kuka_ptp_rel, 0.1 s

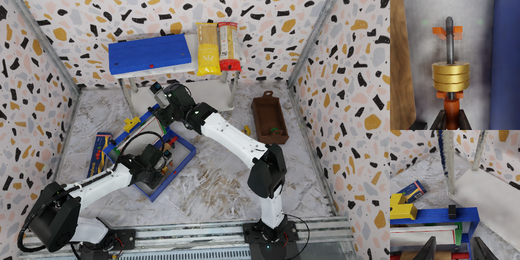R joints 43 114 109 -32 -3 0, 408 94 254, 55 59 -59, 71 -70 -3, 44. L joints -38 82 44 -34 -3 5, 229 132 42, 26 -15 -95, -67 -74 -7, 15. Camera -121 -12 949, 53 -3 -85, -5 -100 0

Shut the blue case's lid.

R: PTP_REL {A1 0.04, A2 0.02, A3 -0.05, A4 0.35, A5 -0.34, A6 -0.08}
R: GRIP(43.8)
L: GRIP(0.0)
